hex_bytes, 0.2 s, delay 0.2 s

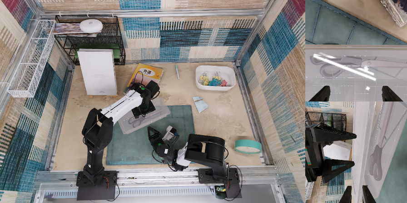R -29 911 313, -46 17 87, 12 98 -13, 13. L -67 911 410, -4 100 8, 90 0 44, 68. Camera 997, -2 88 47, 100 2 0

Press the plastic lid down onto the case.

8048078007F57FF7FBD968007F6801800800800372
